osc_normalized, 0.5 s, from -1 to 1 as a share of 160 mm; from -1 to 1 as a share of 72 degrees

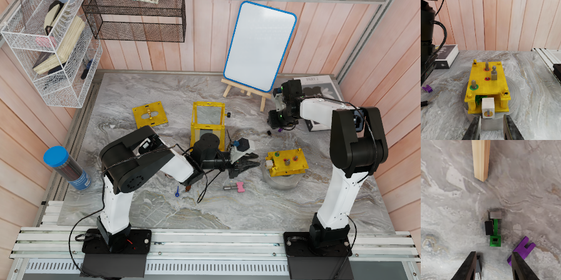R 448 -229 43, 42 11 -90, 20 -98 -2, 34. L 235 -120 119, 11 -98 -16, -99 -11 -1, 23. Camera -151 41 839, 54 -2 -84, 1 -100 2

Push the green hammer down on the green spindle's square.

[0.026, 0.006, -0.056, -0.001, 0.000, -0.005, 0.26, 0.000, 0.000, 0.000, 0.000, 0.000, 0.000, 0.49]
